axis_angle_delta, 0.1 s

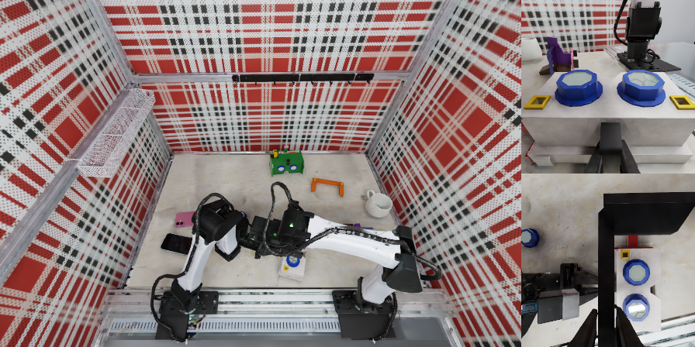R 169 -31 193, 43 -9 -90, -27 -96 -4, 14. L 173 -22 43, -27 -96 -9, -96 27 -1, 16. Camera -122 51 885, 63 0 -77, 0 -100 0

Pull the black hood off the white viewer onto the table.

right position: 5.6 2.2 2.9; rotation: 0.59 0.81 0.02 1.8; gripper: 0.0
left position: 0.0 0.0 0.0; gripper: 0.0
